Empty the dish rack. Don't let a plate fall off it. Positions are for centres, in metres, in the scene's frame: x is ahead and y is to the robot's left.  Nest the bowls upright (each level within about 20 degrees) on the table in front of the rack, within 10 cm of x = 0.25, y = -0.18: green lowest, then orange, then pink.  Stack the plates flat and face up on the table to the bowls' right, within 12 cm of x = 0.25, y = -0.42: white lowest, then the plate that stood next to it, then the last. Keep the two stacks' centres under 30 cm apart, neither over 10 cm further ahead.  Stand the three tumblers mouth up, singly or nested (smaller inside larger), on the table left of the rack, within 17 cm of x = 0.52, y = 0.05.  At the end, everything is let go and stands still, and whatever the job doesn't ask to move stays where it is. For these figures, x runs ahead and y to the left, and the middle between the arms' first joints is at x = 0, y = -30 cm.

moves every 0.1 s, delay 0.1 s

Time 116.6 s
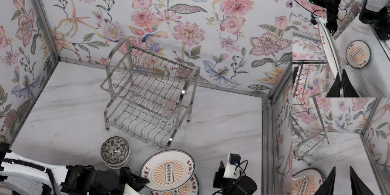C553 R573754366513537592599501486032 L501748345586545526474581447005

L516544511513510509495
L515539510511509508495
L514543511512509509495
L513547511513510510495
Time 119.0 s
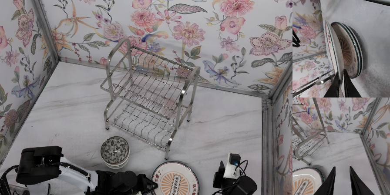C553 R573754366513537592599501486032 L510783355583552522449585491015

L497522502497498506505
L496524502497498507505
L495525501497498508500
L495525501497498508500
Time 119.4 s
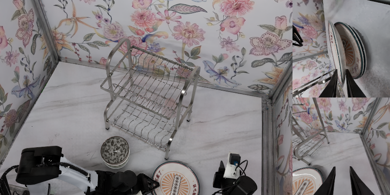C553 R573754366513537592599501486032 L510782355583551522450586491020

L495525502497498508500
L495524502497499508500
L496520501497499507500
L497512500497499505500
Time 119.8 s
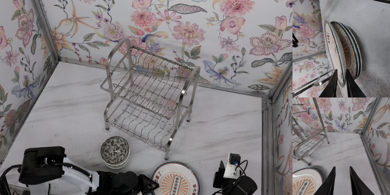C553 R573754366513537592599501486032 L509787355581555523446584489020

L498505499498500502500
L499502499
L499502498
L499502499
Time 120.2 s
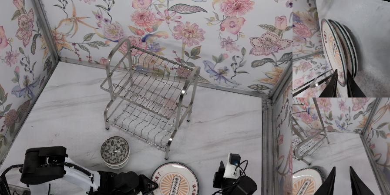C553 R573754366513537592599501486032 L509788355580556522445583487020

L499502499
hold
hold
hold
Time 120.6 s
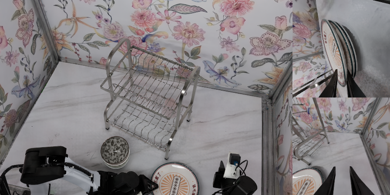C553 R573754366513537592599501486032 L509788355580557522445582487020

R494500502 L495500499
R488500503500498500500 L491499497
R477501505501497500500 L482497495
R471503506501497501500 L474494492
R467506507500497502500 L470485493498498499500
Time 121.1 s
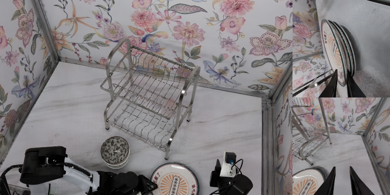C553 R566752368508535593600499492032 L507787355580556521445583487020

R469506507500499502500 L471480493496496498500
R473506506500501502500 L478470497491492496509
R477505505501503502500 L482465500488490494509
R488503504501505501500 L483478501488490498505
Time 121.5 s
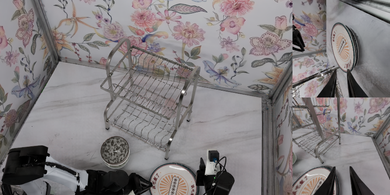C553 R552754370498535593600500502032 L503775353585549520455587479028

R489501506502505501500 L483482502487490500507
R487499507503504500500 L484480504485489500507
R487497507503503500500 L486479504487490500500
R484497508504503500500 L487472504486489497506
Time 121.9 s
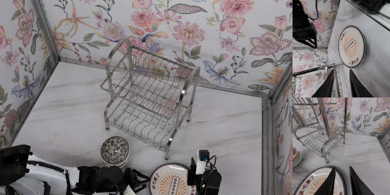C553 R544755371494536593600501506032 L501765353587546520463586464035

R483497510504503501500 L485472507485488497506
R486498509504503501500 L485483507488489500500
R485497510504503501500 L479484513487488499500
R482495511505503501500 L474487518485487498500
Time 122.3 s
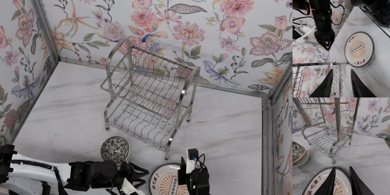C553 R537756372491536593600501509032 L499754354589541522474583450040

R474494512505501501500 L465492526484487497500
R472494512506501501500 L460496528483487496500
R485492511506504502500 L467509519487492500500
R485489511507504503500 L467520515486494502500
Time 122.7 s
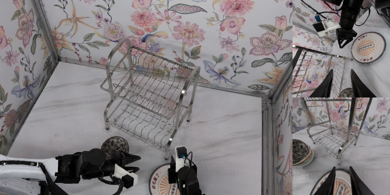C553 R525758375486536592599499516032 L491744364589533530493577437040

R482488511508503503500 L466523516485495502500
R483489510507502503500 L469523514487495503500
R480488510507501503500 L467518514486495501500
R479486512507501504500 L467517514485496500500
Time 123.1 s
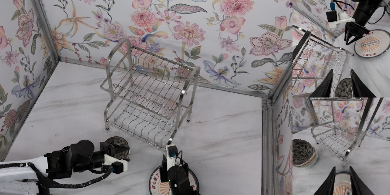C553 R520759377485535592599498517032 L483743371589531533502570429040

R480485510507501504500 L471521511486497501500
R477483512508501504500 L469521512485496501500
R474478514509501505500 L470521511484497500500
R478475513510501506500 L473523509485498501500
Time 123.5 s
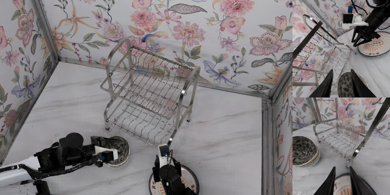C553 R511762378482537591598496521032 L474741379588529537513561422040

R476474517511503507508 L472521510484497500500
R474475520511505507508 L472521510482498499500
R476477518510505506505 L475522507484498500500
R474476522511507507510 L474521508483498499500
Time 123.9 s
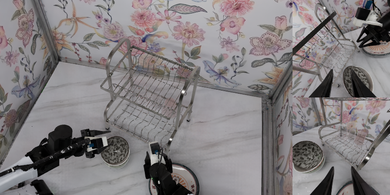C553 R502762382481534592597495522040 L464740388586526543525552418040

R474475524512509507510 L474521507481499498500
R477474523512508507505 L477521507483499499500
R476476523512509507509 L476519507482499498500
R475477524512510507509 L477516507482500496500
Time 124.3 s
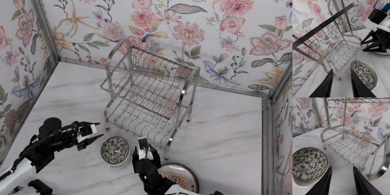C553 R495760388484529595598495518053 L457740394586526545532541415040

R478479521510509506506 L479515506483500496500
R476481523510509506510 L479512508483499495500
R477481524511510506510 L479508508482499494500
R479483521510509506505 L482505507484499495500
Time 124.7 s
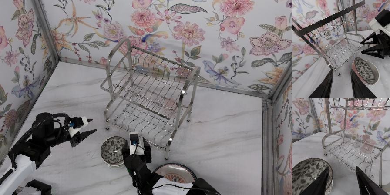C553 R486758395490522597599496512067 L447741401584526548541528413040

R484489526509508504525 L482503508485499494500
R490491532508508504525 L483503507484500493500
R491492536508508504514 L481505508484499493500
R499496540507508503500 L481505509484498493500
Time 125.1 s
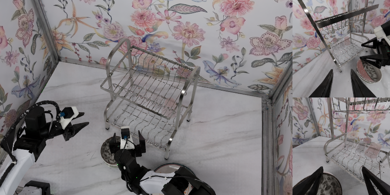C553 R478759404493516598600498507092 L439739408582525552549516414040

R508498542505509502500 L483504508484499493500
R512502545504509501500 L482504510484499492500
R513504546502508500500 L489505504487500494500
R511507545502507500500 L498507495489502496500
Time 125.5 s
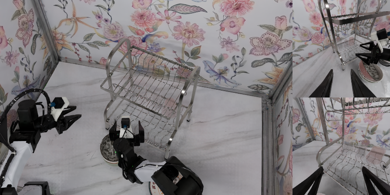C553 R481759417502513599600500498092 L432738414580525554555505417040

R510507541501506500500 L504508490492504498500
R509509539501506499500 L504508490493504498500
R509509536500506499500 L504508491494503499500
R508508533500505499500 L504508491494503499500
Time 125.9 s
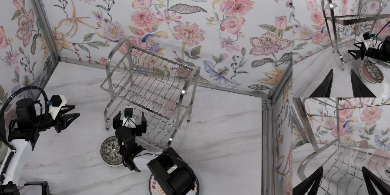C553 R484762430509512599600500491092 L432738414581525553554503416040

R506507523500504499500 L503508493494502499500
R506507519499504499500 L502506495495501500500
R505508517499503499500 L501504496497501500500
R505507518499504499500 L501502498
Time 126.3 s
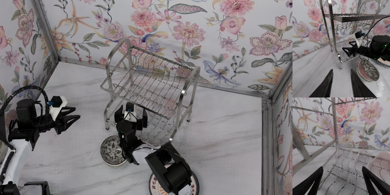C553 R485763437511511599599501488092 L433740412582527550553497415040

R507508516499504499500
R506508514499503498500
R506507512499503498500
R506507512499503499500
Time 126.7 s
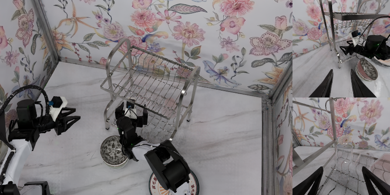C553 R486764441514511598599501486092 L433740412582527550553496415040

R506506512499503499500
R505506511499503499500
R504506508499503499500
R504506505
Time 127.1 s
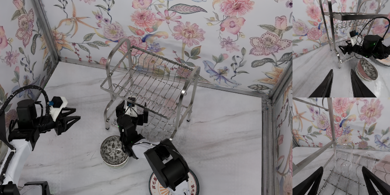C553 R487765443515511598599501485092 L433740412582527550552497415040

R504505504
R504505503
R504504503
R504504503
R504504503
R504503502
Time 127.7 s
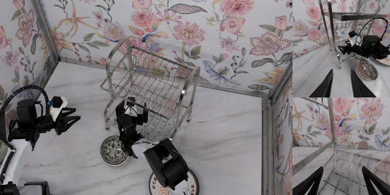C553 R487766444516511598599500484092 L433740412582527550552497415040

R503501501
hold
hold
hold
